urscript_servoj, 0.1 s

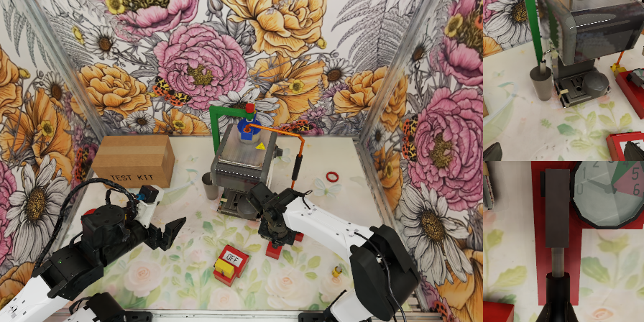R joints 39 88 60 -59 8 59, 226 -153 93, 14 -8 -99, -37 -93 2, 12. L joints -37 38 40 -28 -2 -1, 218 146 259, 74 -52 -42, -57 -82 0, 95. Camera -124 -52 883, 64 1 -77, 1 -100 -1
servoj([0.6843, 1.5419, 1.0545, -1.0287, 0.1441, 1.0382]) # right
rq_move(224) # right
servoj([-0.6381, 0.6658, 0.7033, -0.4867, -0.0384, -0.0244]) # left
rq_move(3) # left

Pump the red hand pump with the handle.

servoj([0.7076, 1.6175, 1.0567, -1.0361, 0.1419, 1.0349]) # right
rq_move(227) # right
servoj([-0.6387, 0.6756, 0.7032, -0.4865, -0.0373, -0.0250]) # left
rq_move(1) # left
